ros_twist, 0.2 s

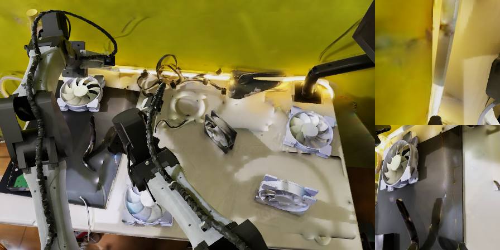R 358 305 94, 47 65 -60, 24 -75 -62, 34. L 533 563 59, 55 23 -81, -75 -30 -59, 0. Camera 71 11 754, 48 21 -85, 41 -91 0

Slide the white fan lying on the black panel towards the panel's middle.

right_twist: {linear: {x: 0.000, y: 0.000, z: 0.000}, angular: {x: 0.00, y: 0.00, z: 0.00}}
right_gripper: {position: 0.034}
left_twist: {linear: {x: 0.007, y: 0.002, z: -0.026}, angular: {x: -0.01, y: 0.03, z: 0.01}}
left_gripper: {position: 0.000}
